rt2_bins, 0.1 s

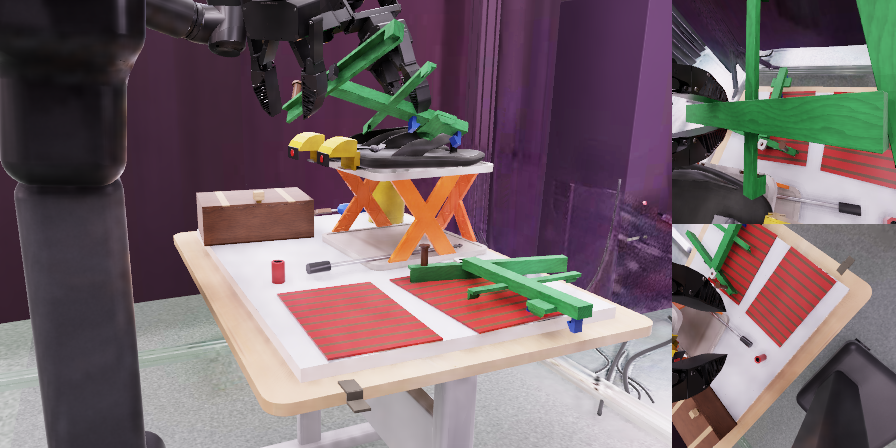R 253 -188 292, 16 22 -96, -66 75 6, 46. L 491 -105 283, 27 -46 -85, -6 87 -49, 26. Camera 0 -954 336, 37 90 -24, 92 -38 0

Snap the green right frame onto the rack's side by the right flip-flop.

0 131 126 128 128 128 121 119 128 133 132 127 132 132 255
